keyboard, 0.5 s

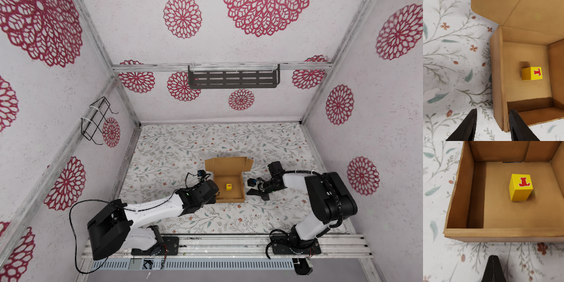R 174 869 357, -76 65 -2, -1 1 100, 0. L -28 813 338, 27 80 54, 96 -29 -5, 39. Camera 891, -2 78 63, 100 2 0

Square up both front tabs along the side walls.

R> a3 L> d19 f1 s2 i2 j11
